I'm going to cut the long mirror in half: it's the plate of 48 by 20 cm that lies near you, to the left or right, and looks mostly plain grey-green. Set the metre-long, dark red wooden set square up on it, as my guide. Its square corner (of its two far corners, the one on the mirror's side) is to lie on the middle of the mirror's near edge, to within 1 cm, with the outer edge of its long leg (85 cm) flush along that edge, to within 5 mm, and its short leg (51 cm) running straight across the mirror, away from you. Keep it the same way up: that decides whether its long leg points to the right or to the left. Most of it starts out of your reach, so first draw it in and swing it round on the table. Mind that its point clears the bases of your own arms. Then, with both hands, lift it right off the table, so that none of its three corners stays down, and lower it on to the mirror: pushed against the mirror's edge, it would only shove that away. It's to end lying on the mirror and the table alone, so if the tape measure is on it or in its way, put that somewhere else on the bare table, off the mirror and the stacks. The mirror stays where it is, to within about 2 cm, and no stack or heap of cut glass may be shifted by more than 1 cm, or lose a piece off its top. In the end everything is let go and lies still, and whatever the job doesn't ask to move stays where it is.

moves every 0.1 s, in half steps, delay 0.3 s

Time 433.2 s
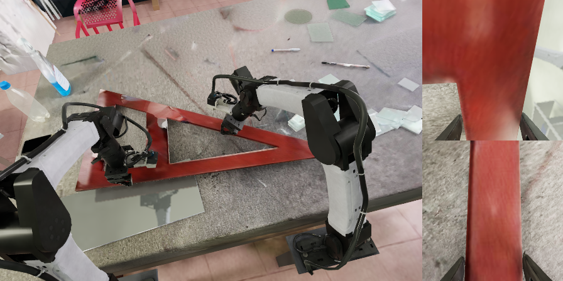C558 R498667366451586513536507593060 L422663317502599489515489402060

R559430480518492516490 L579464458518488504490
R562434480516492515490 L581470459518488504490
R560438482516492515490 L581474459518488504490
R558446485515492517490 L577482464518488504490
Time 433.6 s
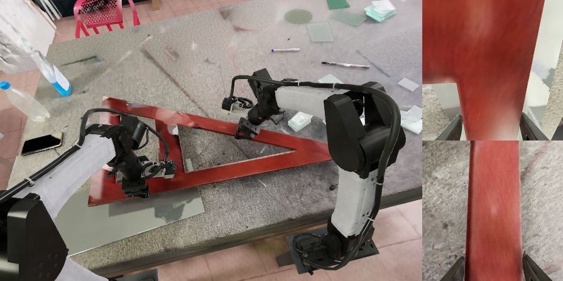C558 R509667361450586511531506595060 L434662308501599489520489403060

R554454487515492517490 L573488469516490505490
R543466491513494516490 L559498478516490505490
R533474493512494517490 L547508486516492505490
R518484499512498517490 L525516497516496505490
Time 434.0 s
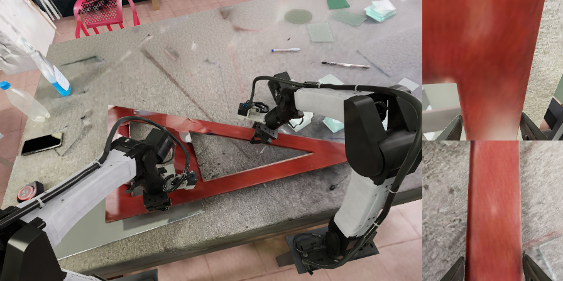C558 R522668355449585508525506597060 L452664298502600490526490404060

R506492502512500517490 L511522509515498507490
R495492506511502519490 L498522516515500507490
R493492509509502517490 L492520519512500507490
R488486508508500516490 L488512516509498507490
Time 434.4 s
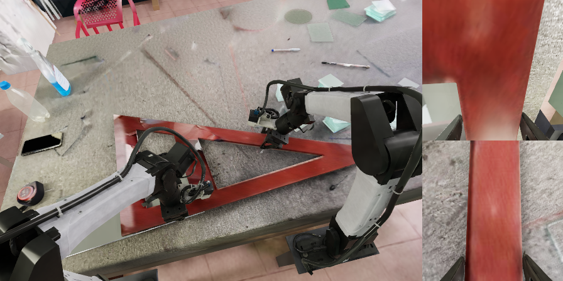C558 R529673353448585508522504598060 L460669293502600492529492405060

R487482507505500517490 L488504516509498507490
R487474507506500515490 L488498516509498507490
R487474507505502517490 L486496514509498507490
R487474507505502517490 L486494514508498506490
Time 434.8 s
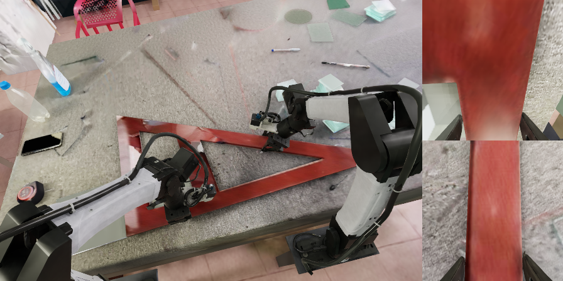C558 R529676353448585509522503598060 L460673294502600494529493405060

R488474506505502517490 L486494514508498506490
R488474506505502517490 L486492514508498506490
R486474504505502517490 L487494513508500506490
R486474504504500514490 L487492513508500506490
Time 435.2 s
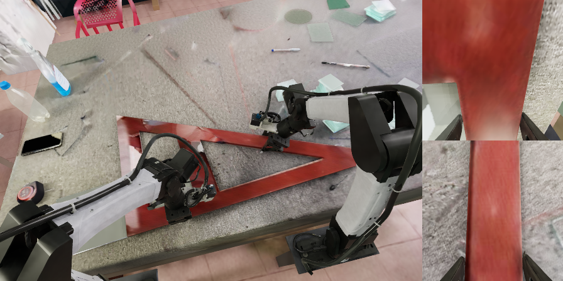C558 R529676353448585510522502598060 L460674294502600494529494405060

R488476506504500511490 L489492511508500506490
R488476506504500508490 L490492513508500506490
R489478504504500508490 L491492511506500505490
R490480503502500507490 L493492509506500505490
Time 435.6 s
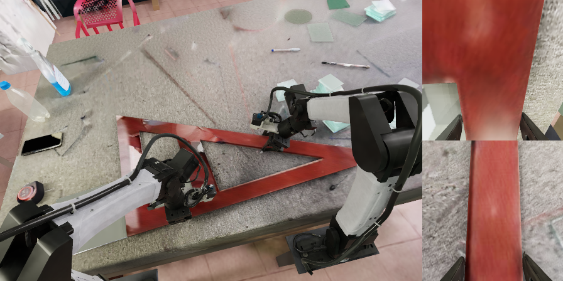C558 R529676353445583510522503598060 L460674294502600495529494404060

R494482501 L495492509505500504490
R494484501 L497494508
R496486499 L497494508
R496490499 L498496506
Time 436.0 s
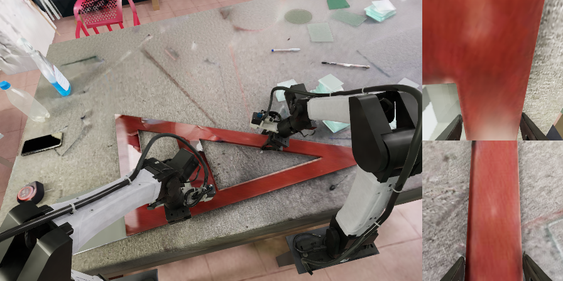C558 R528675354444582511522502598060 L460674294501600496529496404060

R497494500 L501496506
R497496500 L501498506
L501498506
L501498506
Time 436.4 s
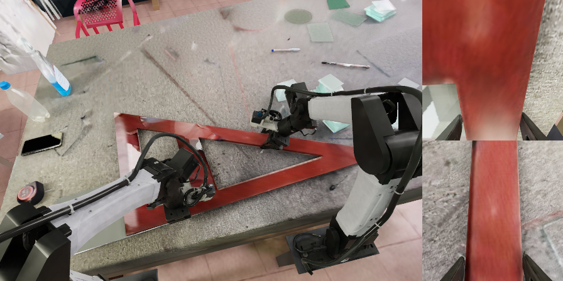C558 R528673354443581512522501598060 L459673295500600497529497404060

L502498504
L502498504
hold
hold
hold
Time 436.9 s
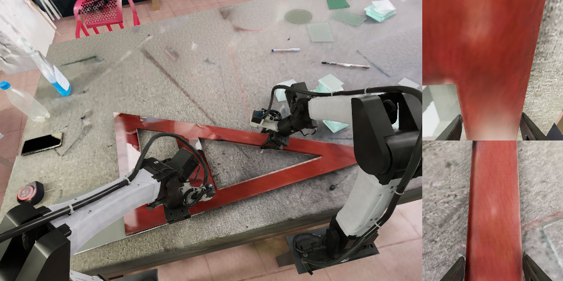C558 R528673354443581512522501598060 L459673295499600497529497404060

hold
hold
hold
hold
R498508499 L500506500
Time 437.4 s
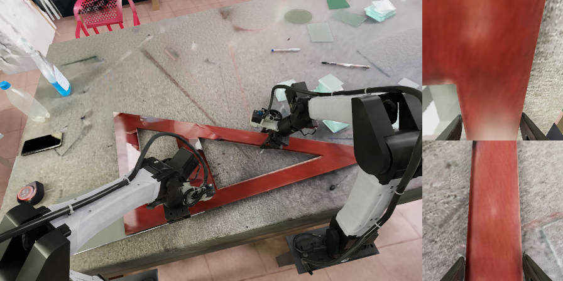C558 R528673355442581512522501598060 L459673295499600497529497404060

R498514499 L498512499
R498518499 L497518498
R500522497 L497520498
R499528494 L498524493
R502528491 L499524489
R502530488494500498490 L498522486494498498490
R501530486492500497490 L500522484494498498490
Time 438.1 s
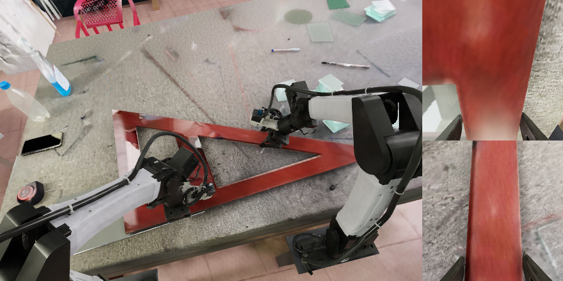C558 R528672356442580514522499598060 L459673296498600499529500404060

R501530486492500497490 L500522484494498498490
R501530486492500497490 L498522483492500497490
R501530486492500497490 L498520483492500497490
R501530483491500498490 L498516483491500498490
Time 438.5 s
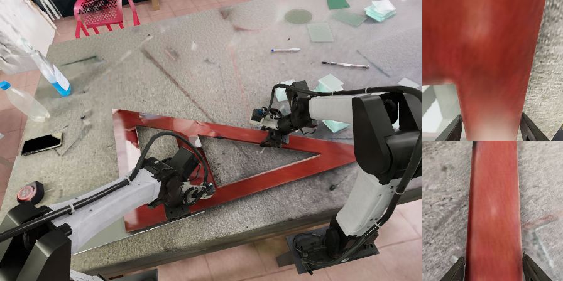C558 R528672356442580515522498598060 L459673297498600500529501404060

R500526484491502498490 L498512483493500499490
R500520487494502498490 L499508489
R499510494 L498504493
R501506496
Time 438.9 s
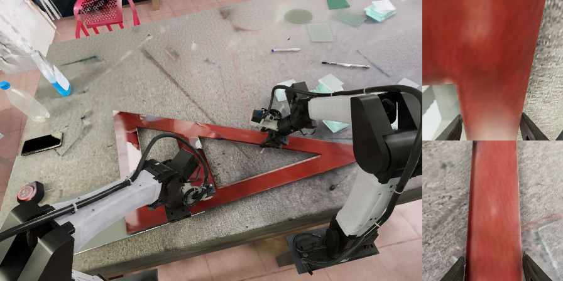C558 R528675355442580513522500598060 L459675295499600498529499404060

R501506496
R501506496
R501506496
R501506496
R501506496
R501506496
R501506496
R501506496
R501506496
R501506496497500498532 L498502499500500500533
R501506496497500498532 L498502499500500500533
R503504500498502499525 L500500497498500499526
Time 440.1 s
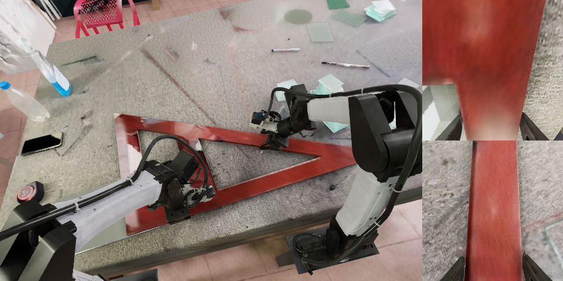C558 R528675355442580513522500598060 L459676295499600498529498404060

R520504516501508493500 L510498487492500494500
R526508518500510490500 L516498487492500491500
R523506516500510490500 L514498488492500491500
R520504516502508491500 L515498491493500489500
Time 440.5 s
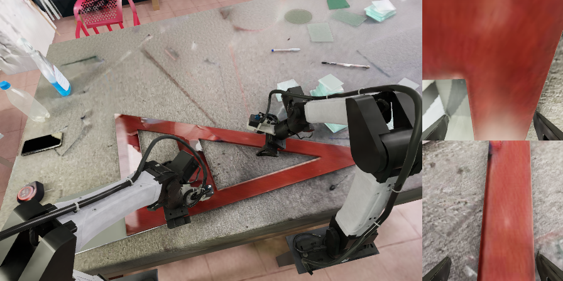C558 R524675352438578509517502599091 L457676297495600502529503404091

R515494517502508494500 L512490494495500493500
R506482515501504496500 L511480499
R500470516 L509472505
R498462519 L514464514504500495500
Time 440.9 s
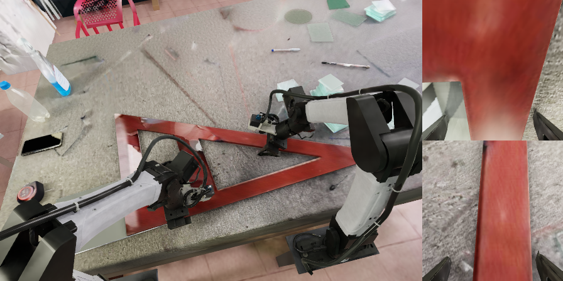C558 R527676353441580510520502598091 L458676296497600499529500404091

R497456520509502502500 L517458521508500493500
R495450519509502502500 L517452521508500493500
R495438519510500503500 L515444520508500493500
R494424523513500503500 L517438521511500493500
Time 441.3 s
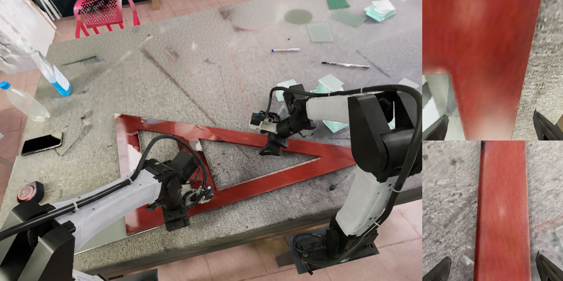C558 R527675352443582508520505598091 L457674294496600495529496404091

R494404523515500504500 L515422522511500493500
R494388523515500504500 L514408521511500493500
R494374523516500502500 L515394522512500492500
R493368525518500504500 L515388522512500492500
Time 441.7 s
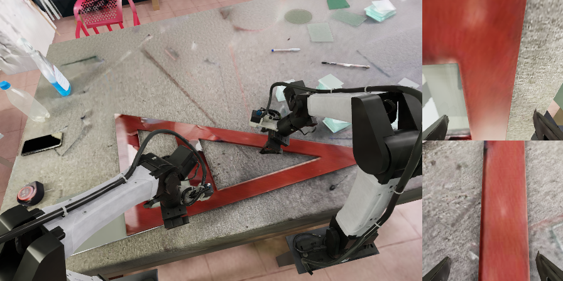C558 R527671352443582506521508597091 L457668293496600494529495404091

R494400523518500504500 L514418521512500492500
R495434519518500504500 L514452521512500492500
R497462510513500503500 L510476513508500496500
R497468508509500502500 L507482511505500497500
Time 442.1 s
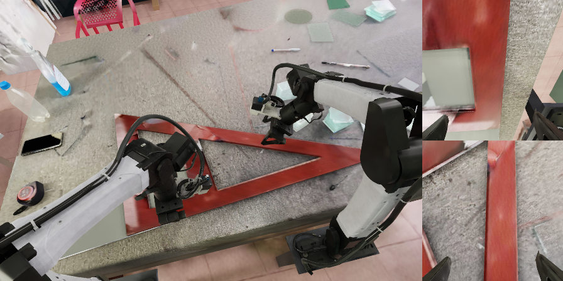C558 R527656353443582506521507598091 L458654294496600494529496404091

R497468508509500502500 L507482513508500496500
R497468508510500503500 L507486511505500497500
R495470509510500503500 L503490505
R498478506506500502500 L502492504
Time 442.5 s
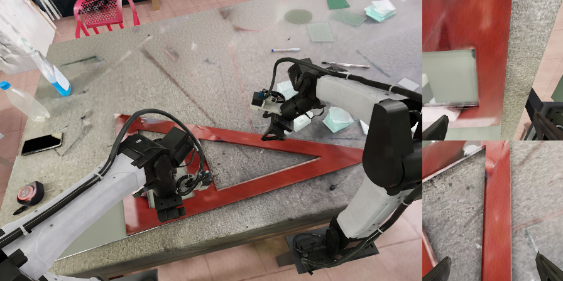C558 R527653354443582508521505598091 L459651296498600496529497404091

R498490503 L502496501
hold
hold
hold
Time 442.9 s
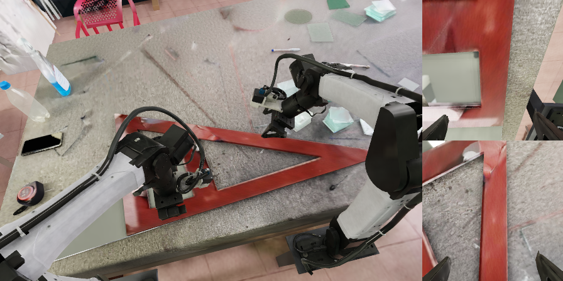C558 R527650355442581511521501598091 L459650296499600498529498404091

hold
hold
hold
hold
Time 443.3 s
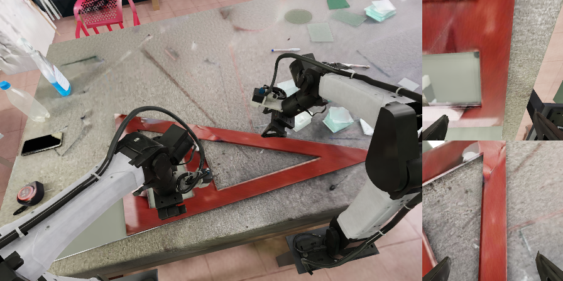C558 R527650355442581511521501598091 L459650296499600498529499404091

hold
hold
hold
hold
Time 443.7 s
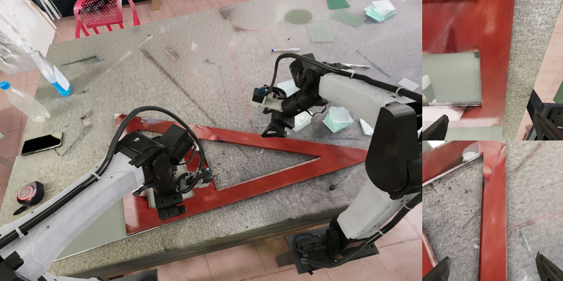C558 R527650355442581511521501598091 L459650296499600498529499404091

hold
hold
hold
hold
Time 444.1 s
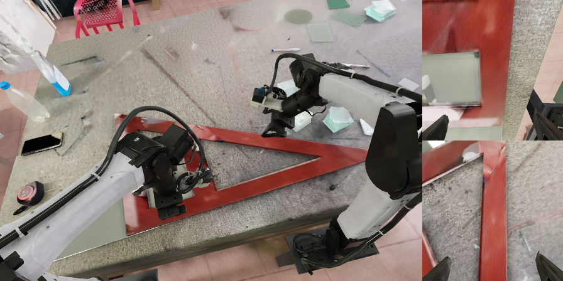C558 R527649355442581511521501598091 L459650296499600498529499404091

done
